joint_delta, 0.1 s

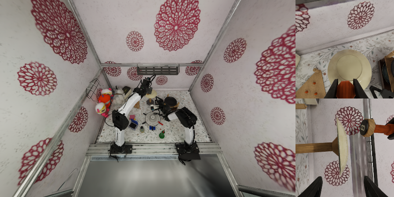R joints 30 118 49 75 3 -90, 455 -42 178, 87 47 12, -11 -6 99, 63. L joints -30 115 119 -41 -12 -7, 496 46 301, 78 -23 -58, -30 -95 -3, 24. Camera -129 58 897, 64 0 -77, -1 -100 -1

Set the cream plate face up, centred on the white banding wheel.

R502507508509492500501 L521602626548572539488
